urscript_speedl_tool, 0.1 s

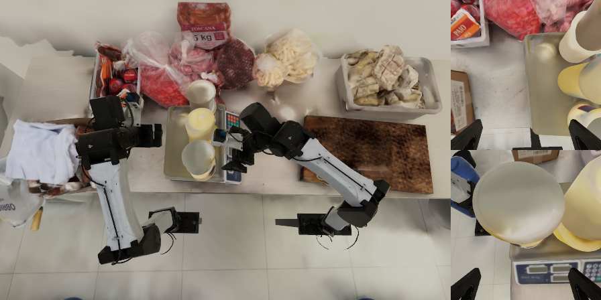R -2 672 200, -69 72 -7, 4 13 99, 95. L -257 635 263, 2 88 48, 100 1 -5, 95. Camera 954, -1 95 30, 100 1 0

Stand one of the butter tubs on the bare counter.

speedl(in_tool([-0.004, -0.004, 0.002, 0.00, 0.00, 0.00]), a=5) # right
rq_move(0) # right
speedl(in_tool([0.000, 0.000, 0.000, 0.00, 0.00, 0.00]), a=5) # left
rq_move(0) # left
